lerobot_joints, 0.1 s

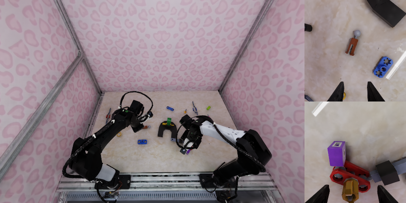R joints 34 87 53 -54 2 -107, 210 -172 52, 3 -2 -100, 64 77 0, 68. L joints -26 83 66 -51 0 37, 296 160 138, 32 -15 -94, -85 -48 -21, 35. Camera -133 67 872, 66 0 -75, -1 -100 -1
{"right_j1.pos": 33.7, "right_j2.pos": 87.2, "right_j3.pos": 53.0, "right_j4.pos": -54.5, "right_j5.pos": 2.2, "right_j6.pos": -106.9, "right_grip.pos": 74, "left_j1.pos": -26.0, "left_j2.pos": 83.4, "left_j3.pos": 65.6, "left_j4.pos": -51.0, "left_j5.pos": -0.3, "left_j6.pos": 36.6, "left_grip.pos": 38}

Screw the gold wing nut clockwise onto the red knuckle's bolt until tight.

{"right_j1.pos": 33.6, "right_j2.pos": 86.9, "right_j3.pos": 52.9, "right_j4.pos": -55.0, "right_j5.pos": 0.8, "right_j6.pos": -107.6, "right_grip.pos": 74, "left_j1.pos": -26.0, "left_j2.pos": 83.4, "left_j3.pos": 65.6, "left_j4.pos": -51.0, "left_j5.pos": -0.3, "left_j6.pos": 36.6, "left_grip.pos": 38}
